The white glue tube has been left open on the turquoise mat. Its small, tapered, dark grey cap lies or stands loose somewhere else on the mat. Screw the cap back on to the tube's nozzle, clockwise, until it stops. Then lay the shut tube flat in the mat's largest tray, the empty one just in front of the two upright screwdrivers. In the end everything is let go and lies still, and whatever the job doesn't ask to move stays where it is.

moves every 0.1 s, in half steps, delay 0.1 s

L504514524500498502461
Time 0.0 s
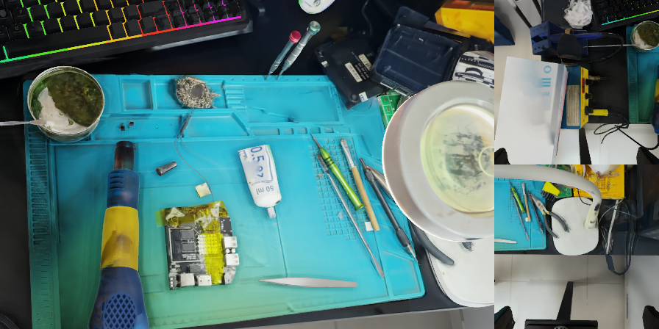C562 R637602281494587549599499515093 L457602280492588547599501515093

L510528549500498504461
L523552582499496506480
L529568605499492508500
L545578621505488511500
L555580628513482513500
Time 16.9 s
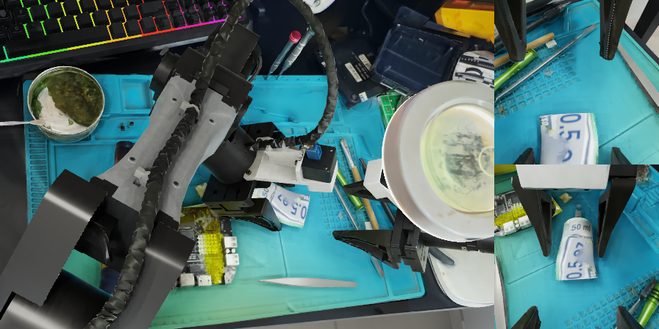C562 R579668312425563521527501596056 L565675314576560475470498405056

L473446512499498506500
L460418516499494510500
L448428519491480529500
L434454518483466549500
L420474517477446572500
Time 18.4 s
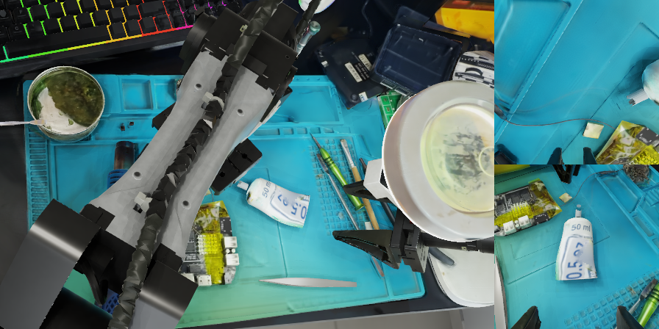C562 R579668312425563521527501596056 L536674321505600501574497432017

L429462548550428545500
L448454541541452530500
L459452534530470521500
L467446529525482514500
L474448524521490512500
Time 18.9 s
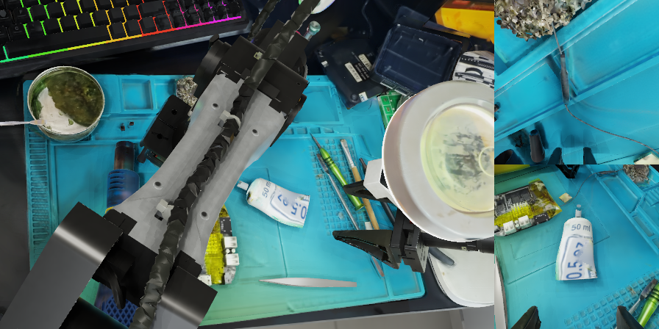C562 R579668312425563521527501596056 L529677324483598512589521461017

L478448522519492512500
L478450522519494510500
L480452518517496510500
L485462515513498507500
L489480509507498507500
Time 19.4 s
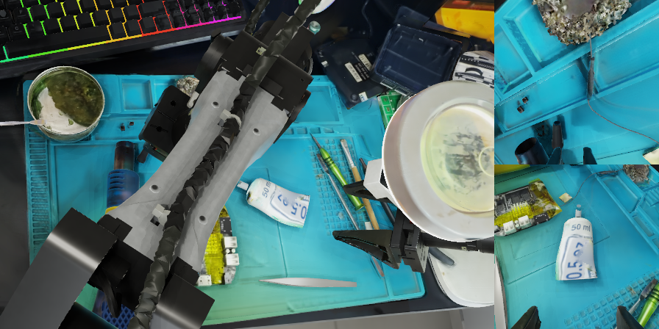C562 R579668312425563521527501596056 L527672326479596519590526465017

L492500503
L496510500
L498510498
L500510498
L500510498
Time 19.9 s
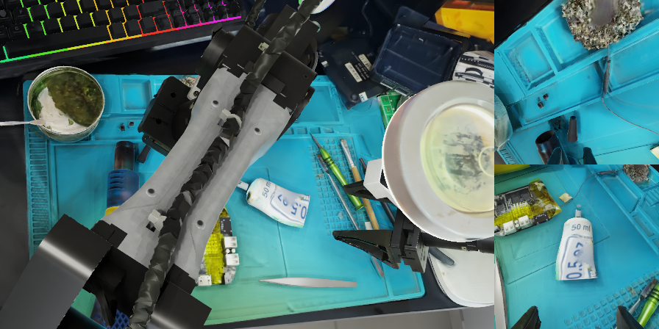C562 R579668312425563521527501596056 L526669327477595522590530467017

L502512498
L500514496
L500514496
L500514496
L500512496
L500508498
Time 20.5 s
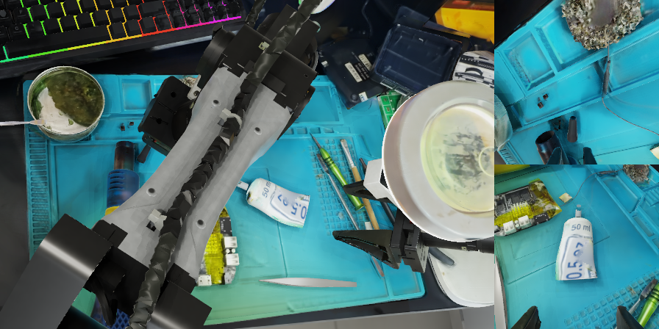C562 R579668312425563521527501596056 L526669327477595521590530467017

L500504498
hold
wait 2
R480508504500500504500
R461516508501500506500
R440528515501500508500 L498510498
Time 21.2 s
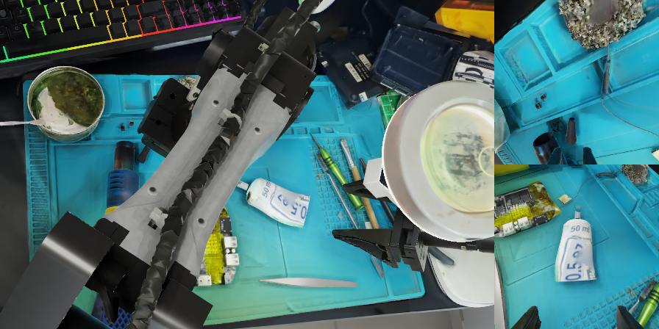C562 R578668313424562521527501596056 L526670327476595521590530467017

R428536518501500510500 L494520495
R432532524501504510500 L492530497
R435520530505506511500 L494530501
R447510535507506509500 L499520510
R455508534507506507500 L499518514504502496500
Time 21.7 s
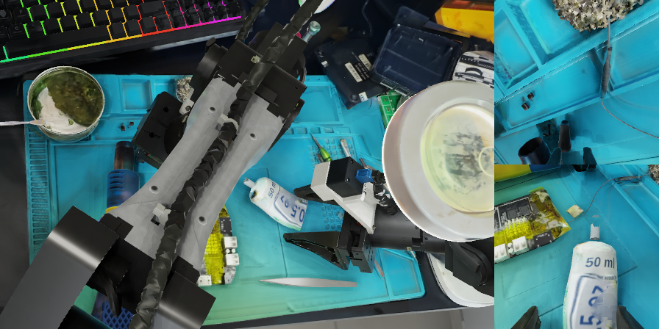C562 R566675313422559518526504597056 L525675325475595518589530466017

R465510529506504505500 L497516514
R472512522504504502500 L495518512
R480508518 L491516509
R485504515 L491518509
R491502511 L491518509
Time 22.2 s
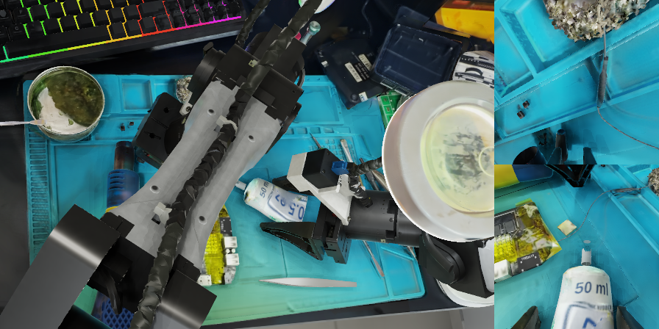C562 R560677316421557521527502596056 L526676326476595520589530466017

R491502509 L491518509
R493504507 L491518509
R493504507 L491518509
R493502505502500500478 L493518509502500498491
R496500504500500500478 L493516509502500498491
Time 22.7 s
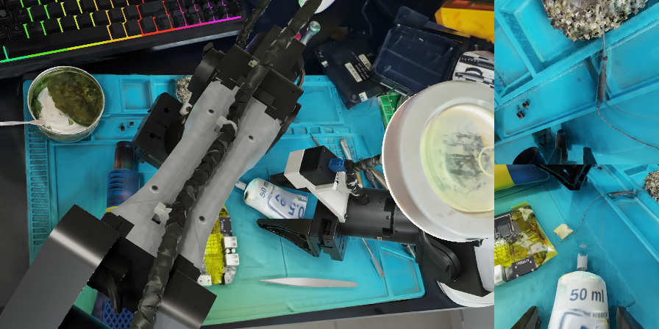C562 R560678317421557522527502596051 L525676326476595520589530465014

R498500500500500500489 L493518507500500496495
R500500500500500500494 L499520506
R500500500500500500494 L499520506
R500500500500500500494 L501520506
R500498500500500500504 L501520506
L501520506
L501520506
L501520506
L502506502
L502490498
L502488498
L500486498
L504486504497480494510
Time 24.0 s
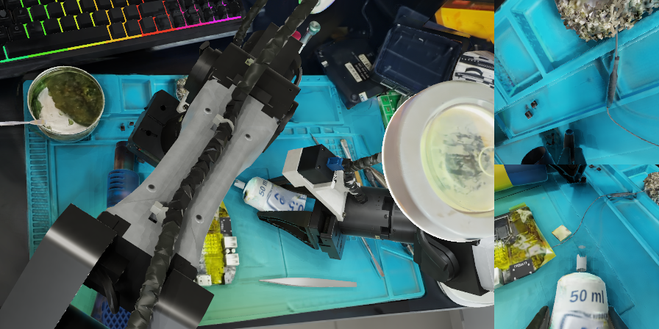C562 R559678317421557522528502596040 L524676326475595520589531465005

L505486509493460493510
L505488512493448493506
L496496500486442497500
L486498479484456501500
L484496472486472503500
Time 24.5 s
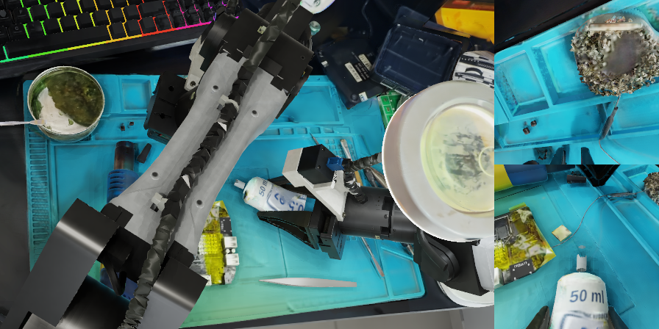C562 R559678317421557522528502596040 L528675333477596516596525485014

L481492464486484505500
L488488479492490503500
L493488489496494502500
L493492491
L493496491
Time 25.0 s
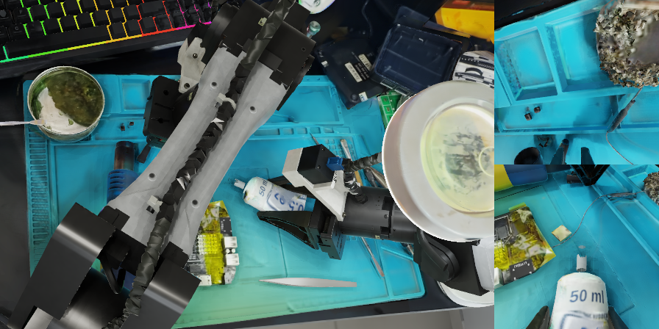C562 R559678317421557522528502596040 L526675329475596509596526492014

L494496495
L496496500
L498496500
hold
hold
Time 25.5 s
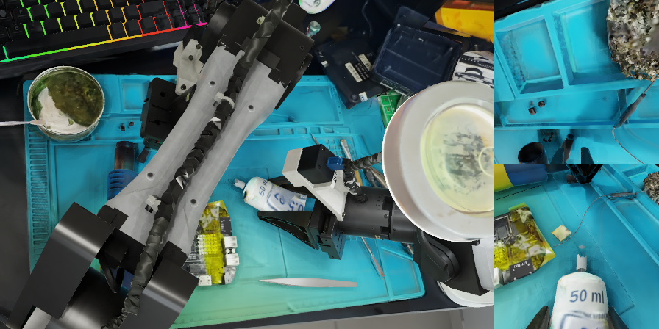C562 R559678317421557522528502596040 L525675328474596507596526493014

L502496502
hold
L502496502
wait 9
L496502498
L494504495
L492508497
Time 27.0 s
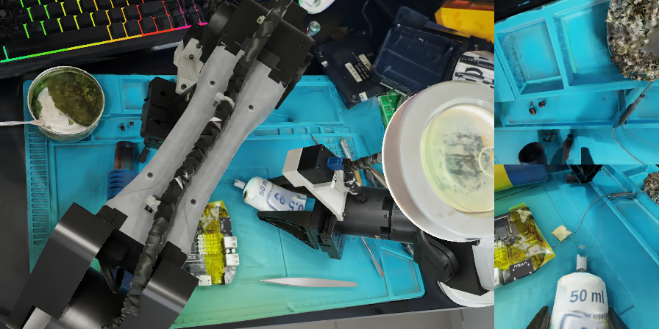C562 R559678317421557522528502596040 L525675328474596506596527493014

L496500504
L494504503
L491510505
L491512505
L491514505
